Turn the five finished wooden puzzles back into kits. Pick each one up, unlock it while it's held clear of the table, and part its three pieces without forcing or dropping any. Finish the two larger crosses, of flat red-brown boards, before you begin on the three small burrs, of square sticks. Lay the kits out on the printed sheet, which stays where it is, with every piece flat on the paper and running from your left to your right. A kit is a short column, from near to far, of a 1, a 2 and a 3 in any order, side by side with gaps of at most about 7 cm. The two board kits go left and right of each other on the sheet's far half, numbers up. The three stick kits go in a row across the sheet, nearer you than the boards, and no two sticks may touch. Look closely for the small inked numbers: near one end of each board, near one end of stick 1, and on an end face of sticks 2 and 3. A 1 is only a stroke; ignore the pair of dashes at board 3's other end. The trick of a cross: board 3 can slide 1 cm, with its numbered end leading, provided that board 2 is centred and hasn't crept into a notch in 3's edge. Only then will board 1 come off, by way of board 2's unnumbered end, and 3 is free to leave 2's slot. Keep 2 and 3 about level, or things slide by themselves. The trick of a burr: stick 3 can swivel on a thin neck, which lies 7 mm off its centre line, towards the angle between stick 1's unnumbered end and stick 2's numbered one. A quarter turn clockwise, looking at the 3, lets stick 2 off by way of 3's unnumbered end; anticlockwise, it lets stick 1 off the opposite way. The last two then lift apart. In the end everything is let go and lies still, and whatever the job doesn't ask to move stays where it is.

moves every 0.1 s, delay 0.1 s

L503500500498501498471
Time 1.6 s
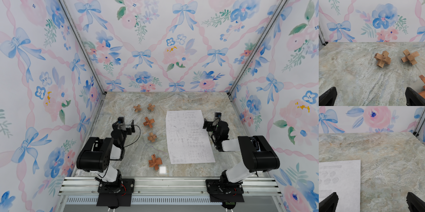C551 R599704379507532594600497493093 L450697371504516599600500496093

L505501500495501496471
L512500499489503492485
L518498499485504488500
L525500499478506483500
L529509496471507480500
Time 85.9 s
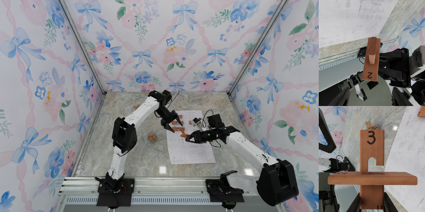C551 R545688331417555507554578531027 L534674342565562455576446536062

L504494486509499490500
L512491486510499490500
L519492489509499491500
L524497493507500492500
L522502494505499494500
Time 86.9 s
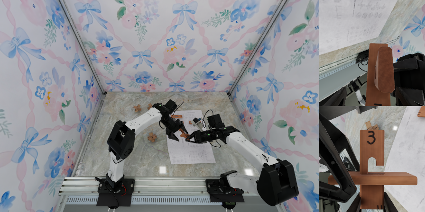C551 R545688331417555507554578531027 L542683334568560458573440533066

L500490500503500497500
L500490500503500497500
L500490500503500498500
L499490499502500498500
L499491499
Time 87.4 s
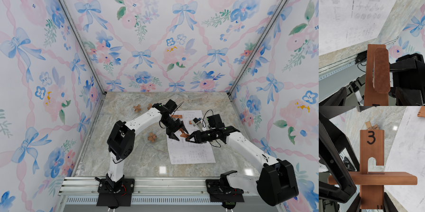C551 R545688331417555507554578531027 L542682334569560459572439533066

L499494499
L500497500
hold
hold
hold
L500501500500500500460
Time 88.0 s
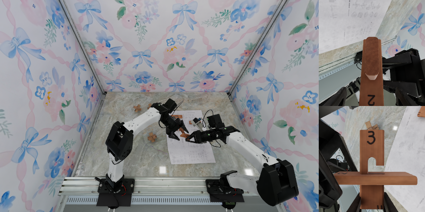C551 R545688331417555507554578531027 L542680334570559460571437532066

L500501500500500500460
L500501500500500500478
hold
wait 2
L500502500500500500489
L500501500500500500489
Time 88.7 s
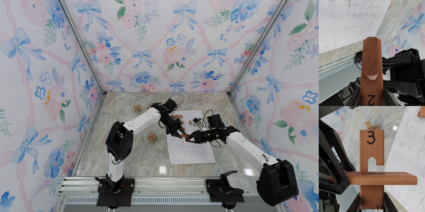C551 R545688331417555507554578531027 L542680334570559460571437532027

L500501500500500500490
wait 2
L501503501
L503505503499499501490
L503506504
L502505506
L500505509
L500505510
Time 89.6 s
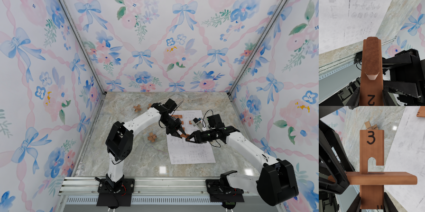C551 R545689331417555507555578531027 L542680334570559460571437532027

L499505511
L499505512
L498505513
L497505515
L496506517
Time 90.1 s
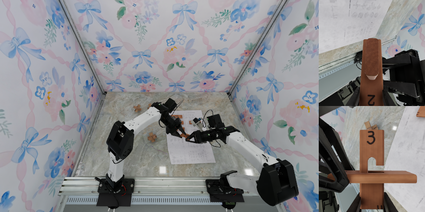C551 R545689331417555508555578531027 L542680335570559460571438533027

L497505516
L496505515
L496505514
L496505514
L496505514
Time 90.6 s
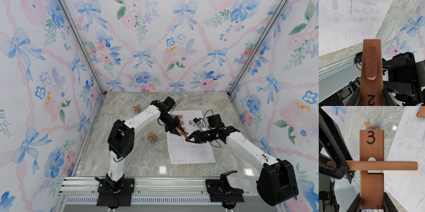C551 R545689331417555507555578530027 L540680338570559460571438533027

L496505515
L496505514
L495505515
L495505515
L496505514
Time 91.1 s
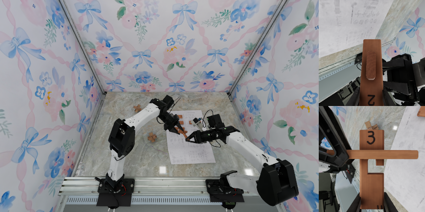C551 R545688331417555507554578530027 L539680341570559460571438533027

L495504514
L495504514
L495504513
L495504514
L495504514
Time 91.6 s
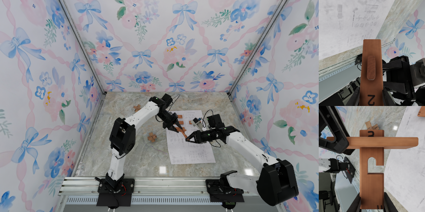C551 R545688331417555507554578531027 L537680343570559460571438533027

L495504513
L495503513
L495503513
L495503512
L495502512
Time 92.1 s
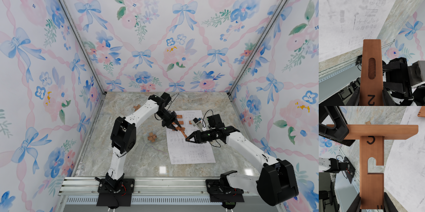C551 R545688331417555507554578531027 L536680346570559460571438533027

L494502512
L495502511
L496502509
L497503506
L498504505
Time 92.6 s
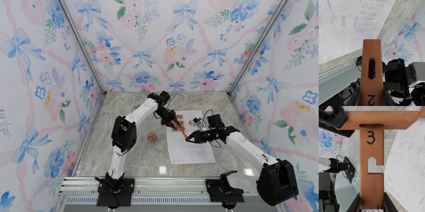C551 R545688331417555507554578531027 L535679349570560461571437532027

L498504505
L498504505
L498503504
L499501502
hold
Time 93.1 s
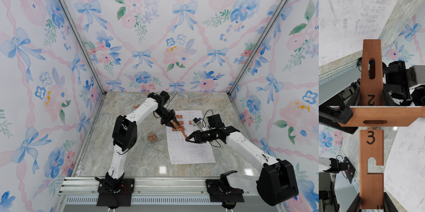C551 R545688331417555507554578531027 L534680350570560461571438532027

L501498499
hold
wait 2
L498499503
L496498506
R507499503504499498490 L486498509507505497490
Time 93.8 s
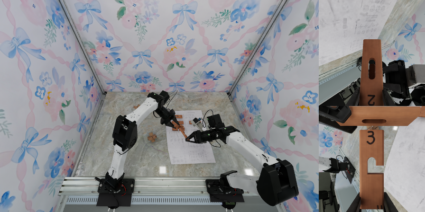C551 R545688331417555507554578531027 L534680350570559460571437532027

R513499506507498496490 L477498510515510496490
R526497518516493491490 L471500505528519493490
R537495530523490486490 L470501500540526492490
R543500545529484481490 L479506497550533491490
R543508550530479477490 L487506498557537490490
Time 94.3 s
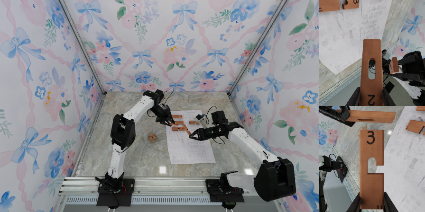C551 R552686337420559512558568545027 L526681353569562463569428505027

R538516556528474474490 L506511508562539488490
R534520560526472474490 L520520515564539489490
R531523563524471474490 L539528520562538490490
R530527563521471474490 L552531524561537491490
R530531561518470475490 L561530531557533491490
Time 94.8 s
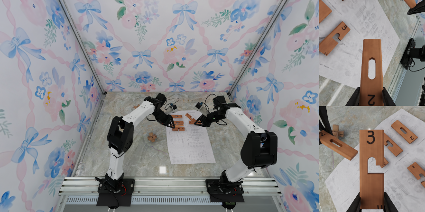C551 R564690363435575515553530580027 L530690353565572476543440433027

R531534560516469475490 L564538534552528493490
R535540556513467475490 L565542536546523495490
R539544551511465475490 L568535538544521495490
R542548538506466478490 L565525537539517494490
R543550526502467480490 L559521533534514494490
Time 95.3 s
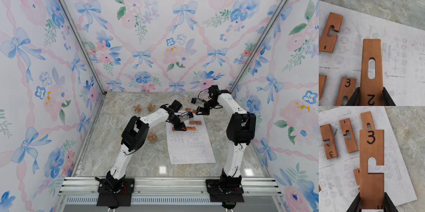C551 R574702391453588513521497598027 L553708360564576490508481402027

R535550509497475485490 L540522524524509497490
R526548498493482489490 L526525518516505500490
R515542490490489493507 L513524513510502501507
R510536491490494496500 L509521510506500501500
R508528491491497497500 L507513507505500501500
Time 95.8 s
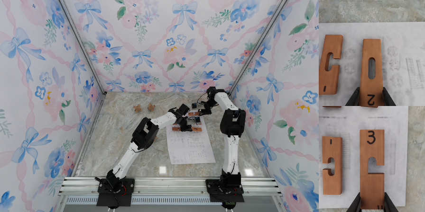C551 R583718398464593502494495600027 L564721365565576497496499400027

R507522491492499498500 L507508507505499500500
R507515492493500498509 L505508505504499501509
R507512492494500498500 L504507504504499501500
R507511492494501498500 L503507503504499501500
R507512492494501498500 L503507503503499501500
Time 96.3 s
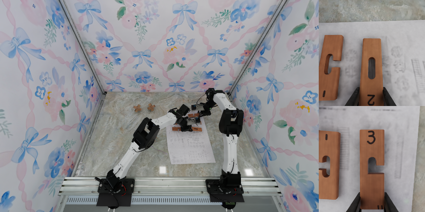C551 R583721398465594500492497600028 L565722366565576497495500400028

R506512492494501498500 L503507503503499501500
R506512492494501498514 L503507503503499501514
R506511492494501498500 L503506502503499501500
R505507494496501499496 L502506501502499501496
R503503497498501499489 L500506500501499502489
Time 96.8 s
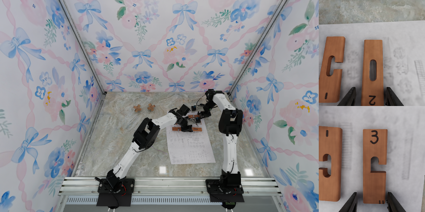C551 R584723396466594496492501600038 L566722367565576499495503400038

R502503498498501499494 L499506500500499502494
R501503498 L498506501
R500502498 L498505500
R501502498 L498505500
R500502498499500500520 L498505500499499501520
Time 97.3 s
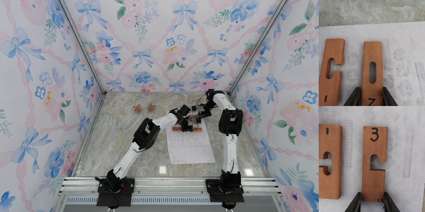C551 R585723396466594496492502600030 L567722367565576500495504400030

R500502498499500500520 L498505500499499501520
R500502501501500500512 L497506497498500501511
R500503507503500500500 L496507494497501502500
R500503507503500500500 L496506494497501502500
R500503507504500500500 L496506494497501502500
R500497507505500500500 L496500494497500501500
R500490507506500500500 L496494494498500500500
R500476508509500500500 L496479494500501498500
R500461508512500500500 L497464494502501497500
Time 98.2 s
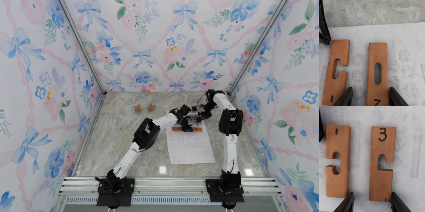C551 R585723394466594492492506600050 L567722369566575503497506400049

R500449508515500500500 L496451494503501495500
R500438508517500500500 L495439495505501494500
R500438509517500501500 L496430498507500492500
R500444508515500501500 L499422503509500489500
R500458505511500501500 L488424509506492488511
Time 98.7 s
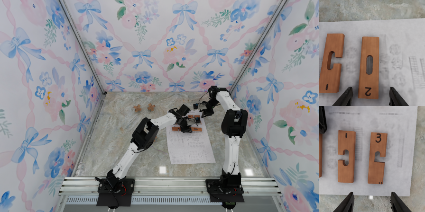C551 R586711394468595501492496600050 L564719366563577501497504400050

R499466504509500501500 L476431513501485489511
R499471504508499501500 L455441520493471490506
R498471504508499501500 L440446534488459490500
R498471505508499502500 L428449540485450489500
R498471505509500502500 L427449542484446487500
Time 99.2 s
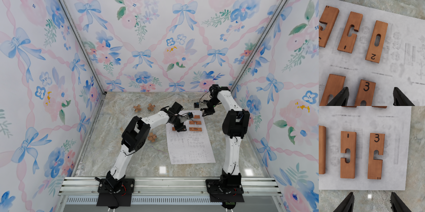C551 R586709394468595502493495600050 L547712367561579508525490404060

R498471506509500502500 L428451540484444485500
R498471506509500502500 L429452538485444484500
R497475506508499502500 L428455537486443483500
R497484505506499502500 L427456537487443483500
R497494504503499502500 L426458537488443482500
